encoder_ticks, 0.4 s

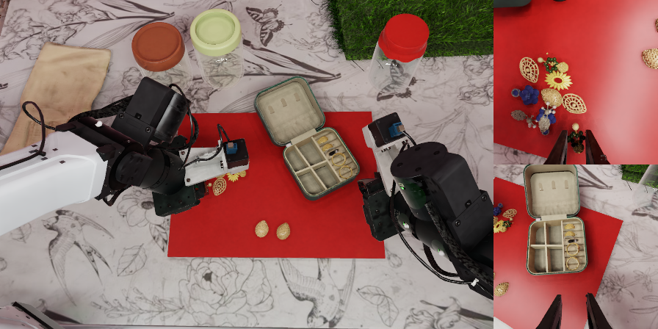R joints 41 62 25 -11 10 14, 234 -133 89, 60 32 -73, 42 -91 -5, 26. L joints -30 90 45 -27 12 45, 249 119 37, 15 -34 -93, -97 -23 -7, 18. Camera -1 4 720, 39 6 -92, 2 -100 -6
2511,2757,2337,1924,2158,2210,26,1704,3071,2557,1742,2188,2563,18

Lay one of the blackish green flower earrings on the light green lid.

2511,2757,2337,1924,2158,2210,26,1703,3062,2567,1736,2201,2564,16
